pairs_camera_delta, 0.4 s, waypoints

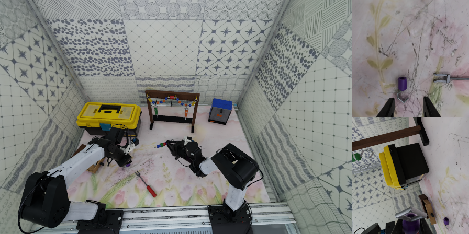R -41 150 861, -76 -36 54, -1 84 55, 16. L -264 232 825, 18 48 86, 71 54 -45, 34. Camera 876, 2 -64 -77

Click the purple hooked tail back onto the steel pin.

R: position x=+0 y=+0 z=+0 rotation rx=+0.0 ry=+0.1 rz=+0.0 grip=-15 | L: position x=-29 y=+27 z=+17 rotation rx=+2.3 ry=-0.9 rz=-2.2 grip=+1
